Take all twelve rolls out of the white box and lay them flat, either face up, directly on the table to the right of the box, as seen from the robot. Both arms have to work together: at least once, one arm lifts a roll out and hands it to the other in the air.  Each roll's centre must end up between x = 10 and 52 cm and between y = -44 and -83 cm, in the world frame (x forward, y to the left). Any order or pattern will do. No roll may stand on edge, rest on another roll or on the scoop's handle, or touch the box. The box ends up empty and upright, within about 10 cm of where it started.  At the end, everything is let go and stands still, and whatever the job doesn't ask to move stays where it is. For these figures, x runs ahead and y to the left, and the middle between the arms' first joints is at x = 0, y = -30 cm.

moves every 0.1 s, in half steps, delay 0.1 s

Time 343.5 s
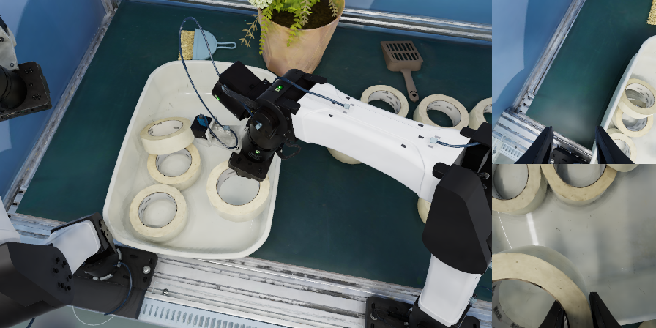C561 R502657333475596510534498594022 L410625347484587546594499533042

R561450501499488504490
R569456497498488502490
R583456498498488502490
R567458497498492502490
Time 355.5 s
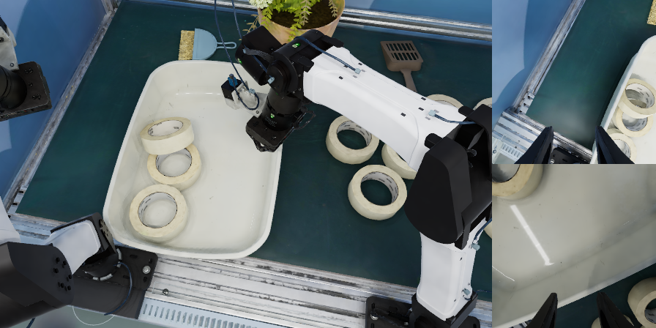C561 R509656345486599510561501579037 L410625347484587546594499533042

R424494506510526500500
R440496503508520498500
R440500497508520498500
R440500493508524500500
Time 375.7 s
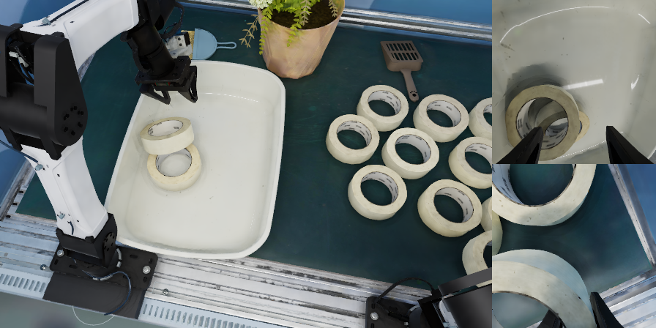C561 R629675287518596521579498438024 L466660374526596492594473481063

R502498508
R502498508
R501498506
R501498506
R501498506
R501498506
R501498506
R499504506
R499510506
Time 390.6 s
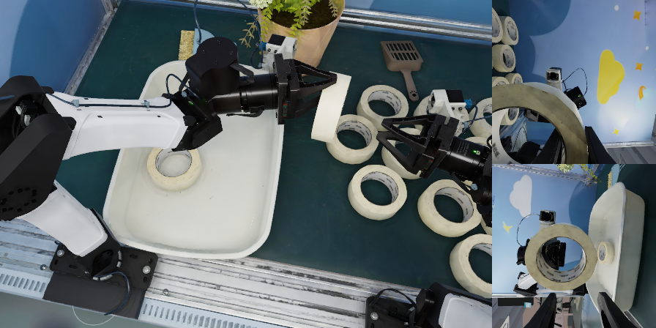C561 R556627337413511549515599505039 L539614348599495509495400504023

R503496516507506495500 L498464500508498486490
R503498516507506495500 L498464500508498486490
R503498516507504495500 L498464500508498486490
R503498514507504497500 L498464500510498486490
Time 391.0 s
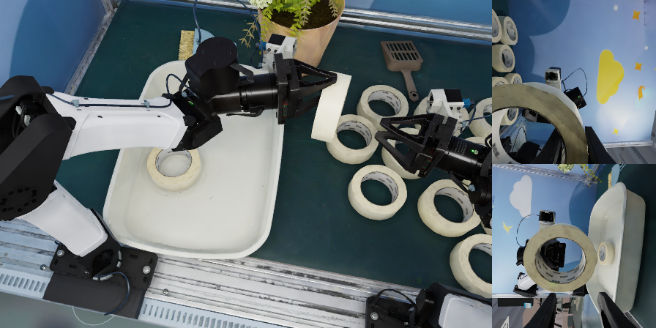C561 R556627337414511549515599505039 L539614348599495509495400504023

R503498514507504497500 L498464500510498486490
R503498514507504497500 L498464500510498486490
R503498514505504495500 L498466500508498486490
R502500512505504495500 L498466500508498486490
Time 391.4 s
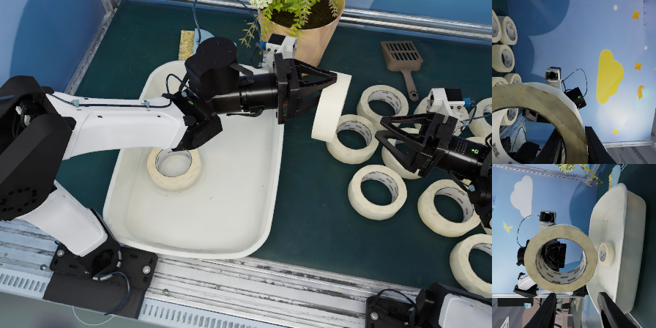C561 R556627338414510550515599506039 L539614348599494509494400504023

R502500512505504495500 L498468500508498488490
R502500512507504495500 L498472500506498489490
R502498512507504495500 L498474500506498491490
R503498514507504495500 L498474500506500491490
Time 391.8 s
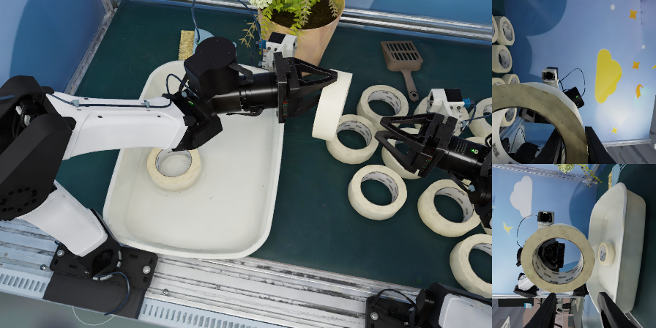C561 R556627338414511550515599505039 L539613348599493509493400503023

R503498514507504495500 L498474500506500491490
R502498512507504495500 L498474500506498491490
R502498512507504495500 L498474502506498491490
R502498512507504495500 L498474502506498491490
R502498512507504495500 L498474502506498491490
R503498514507504495500 L498474502506498491490
R502498512507504497500 L498474502506498491490
R504498509507502497500 L498476502506498491490
R503498507506502497500 L498474502506498491490
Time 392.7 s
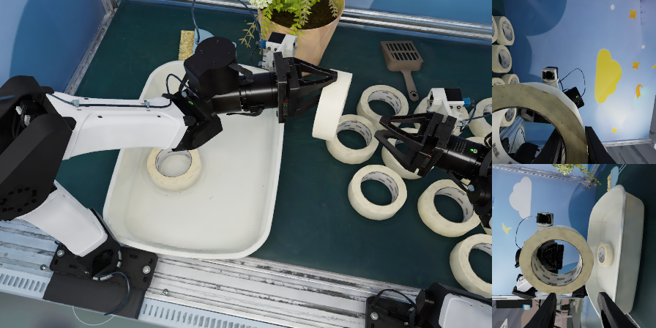C561 R556627338414511551516598506039 L539613348599493509492400503023

R501500506 L498476500506498491490
R501500506 L498480500505500493490
R501500506 L498480502505500493490
R501500506 L498482502505498493490
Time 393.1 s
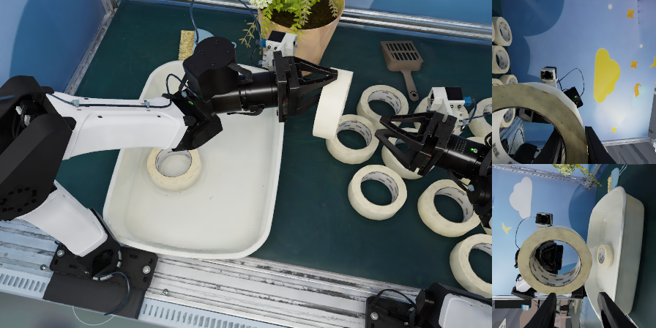C561 R556627338415511551516598506039 L539612348599492509492400502023

R501498506 L500482502505498493490
R498500511504500499511 L500482502505498493490
R492502514504498499511 L498482502505498493490
R482508522503496504506 L498482502505500493490
R471512530503494506500 L498482500503500493490
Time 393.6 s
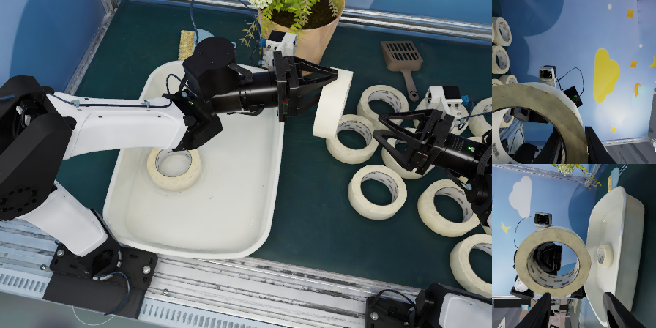C561 R555628340414511549516598507049 L539612348599492509491400502023

R461514532503492507500 L498482500503498493490
R457510531506492509500 L500482500503498493490
R452500527508494509500 L498482502505498493490
R452494525509498506500 L498482502505498495490
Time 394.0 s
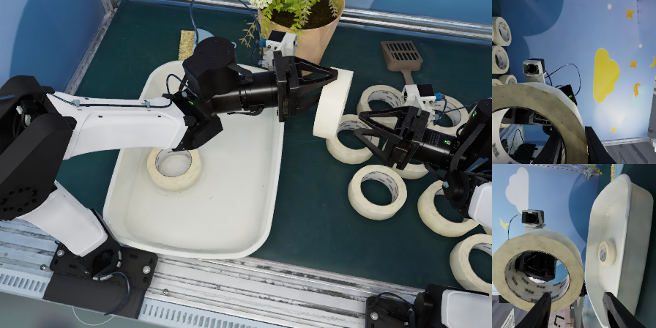C561 R547633344410508543512599505049 L539612348599491509491400502023

R461488522509502504500 L498484502505498495490
R469488518509504504500 L498484502503498495490
R477490519507506503500 L498484500503500495490
R479496516504506501500 L498484502505500495490
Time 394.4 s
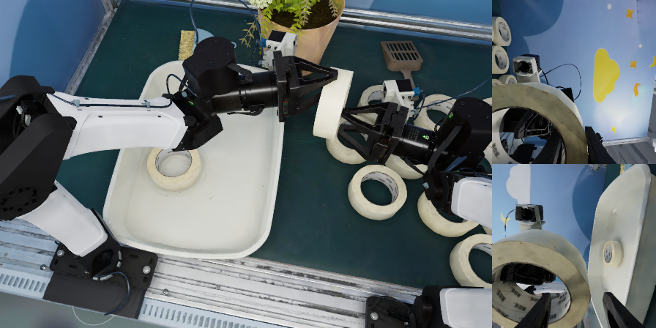C561 R540632345409506540510599508049 L539612348599491509491400502023

R483496516502506502500 L498484502505498495490
R487496515502506502500 L500484502503498493490
R490496514502506502500 L500484500503498495490
R488494514502506502500 L498484502503498495490
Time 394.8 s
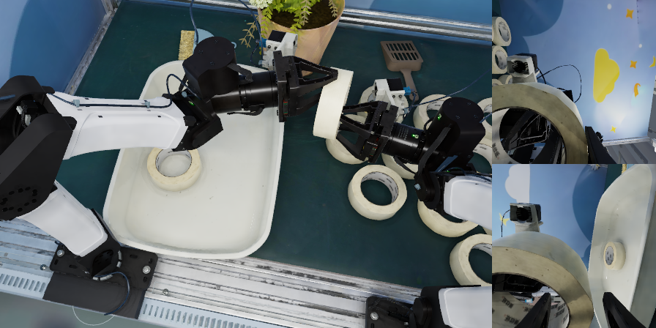C561 R537633346409506541510599508049 L539612348599491509491400502023

R487494515 L498484502505498495490
R488494514 L498484502503498495490
R496494513 L498484500503500495490
R500490512504504501500 L498484502503498495490
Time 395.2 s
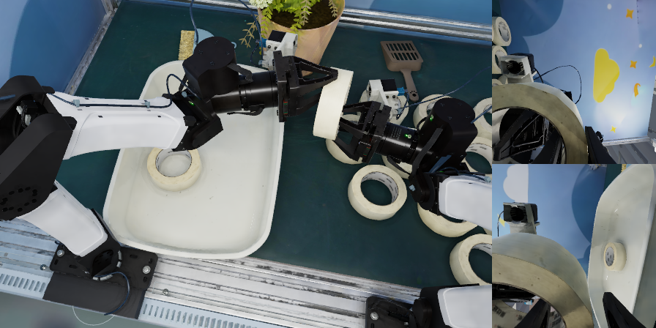C561 R535633346409506541510599507049 L539612348599491509491400502023

R502488512504504501500 L498484502505498495490
R502490510 L498484502505498495490
R502490510 L498484502503498495490
R502490510 L498484500503498495490
R502490510 L498484502505498495490
R502490510 L498484502503498495490
R500490508 L498484502503498495490
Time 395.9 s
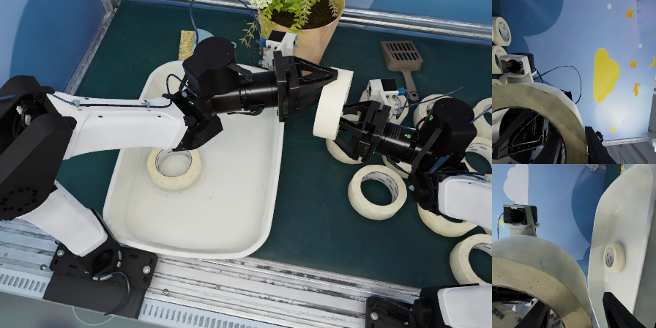C561 R535633347410506542510599507049 L539612348599491509491400502023

R499490506 L498484502503498495490
R501492504 L498484502503498495490
R500494502 L498484502505498495490
R500494502 L498484500505500495490
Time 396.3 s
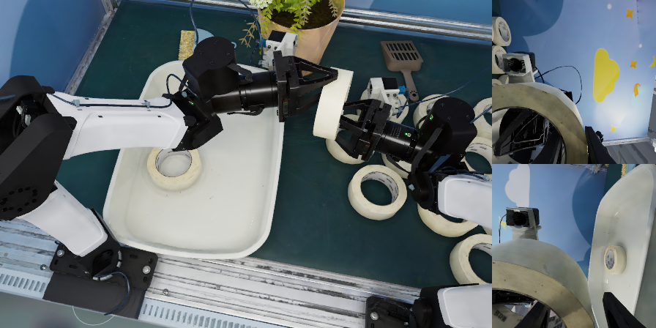C561 R535632348410506543510599508049 L539611348599491509491400502023

R498494502 L498484500503500495490
R498494502 L498484500503500495490
R500494502 L500484500503500495490
R498494502 L500484500503500495490
R498494502 L500484500503500495490
R500494502 L498484500503500495490
R500496502 L498484500503498495490
L500484500503500495490
L498484500503500495490
R500496500 L498486502503500495490
R500496500 L500486500503500495490
R500496500 L500486500
L500488500
R498496500 L500488502
R500496500 L500488500
R500496500502498500460 L500488500
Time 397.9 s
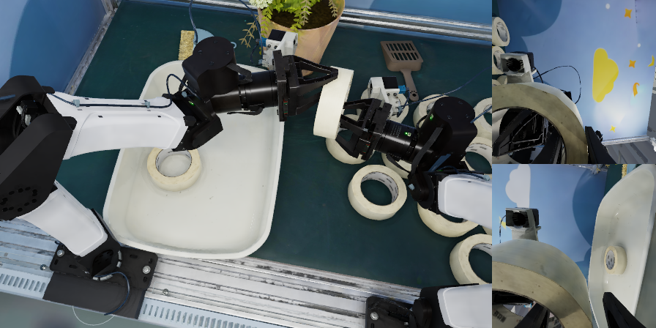C561 R535632348410506543510599508049 L539611348599491509490400502023

R500496500502498500460 L500488500
R500498502502500500468 L500488500
R500496500504500499478 L500486502
R500496502504500499478 L498486502
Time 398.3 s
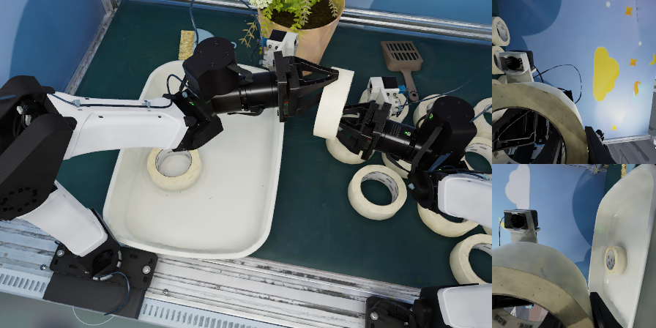C561 R535632348410506543510599507023 L539611347599491508491400501023

R500496500504500499478 L498486502
L500488502
L500486502
L500486502
L500486502
L498488502
L498486502
L500488502
L500488502
L500488502
L500486502
L498486502
L498488502
L500488502
L500488502
L498488502
L498488502
L498488502
L500488502
L498488502
L498488502
L500488502
L500488502
L498488502
L498488502
L500488502
L500488502499498496521
L498488502499498496521
L499490504499498496518
